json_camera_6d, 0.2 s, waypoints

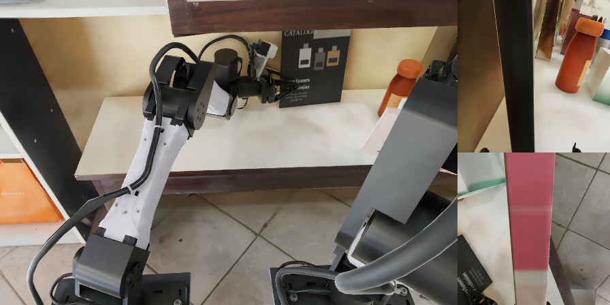R 309 -46 501, 13 36 92, -32 90 -30, 11. L 162 -186 837, 99 -12 9, 14 53 -83, 52. Camera 550, -1 -69 -72
{"right": {"position": [0.309, -0.046, 0.501], "rotation": [0.939, 0.250, -0.235, -0.315, 0.899, -0.304], "gripper": 0.011}, "left": {"position": [0.162, -0.186, 0.837], "rotation": [-0.055, -0.837, -0.544, 0.137, 0.534, -0.835], "gripper": 0.052}}

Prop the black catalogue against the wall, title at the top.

{"right": {"position": [0.309, -0.046, 0.501], "rotation": [0.940, 0.250, -0.234, -0.315, 0.899, -0.304], "gripper": 0.000}, "left": {"position": [0.137, -0.180, 0.835], "rotation": [-0.053, -0.837, -0.545, 0.136, 0.534, -0.834], "gripper": 0.053}}
